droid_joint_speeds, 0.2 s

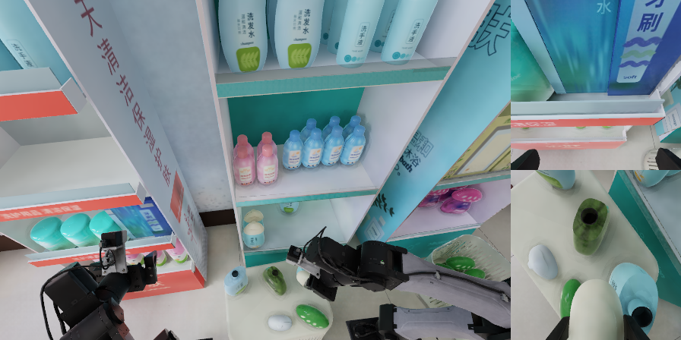R joints 63 66 68 -66 3 4, 122 -89 201, 22 35 -91, 85 -53 0, 42. L joints 40 39 67 -67 32 24, 190 367 309, 84 1 -55, 1 -100 -1, 92. Camera -76 63 884, 68 -4 -73, -10 -99 -3

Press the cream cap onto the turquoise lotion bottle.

[-0.33, 0.00, -0.04, 0.03, 0.03, 0.09, 1.00, 0.00, 0.00, 0.00, 0.00, 0.00, 0.00, 0.00]
